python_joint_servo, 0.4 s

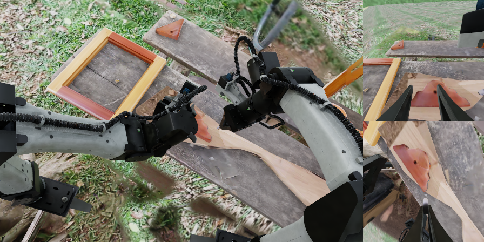R joints 23 103 88 -72 -16 -17, 297 -132 132, -8 27 -96, 64 -72 -26, 9. L joints -59 96 52 11 -42 -22, 317 -3 142, 89 -19 -41, -22 -97 -2, 45. Camera -5 17 712, 43 -5 -90, 26 -95 17
right.servo_j([0.405, 1.804, 1.539, -1.263, -0.284, -0.300])
right.gripper.move(0.009)
left.servo_j([-1.034, 1.674, 0.902, 0.191, -0.732, -0.386])
left.gripper.move(0.045)

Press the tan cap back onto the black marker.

right.servo_j([0.409, 1.883, 1.554, -0.900, -0.666, -0.030])
right.gripper.move(0.000)
left.servo_j([-0.506, 1.466, 0.843, -0.156, -0.068, 0.117])
left.gripper.move(0.035)
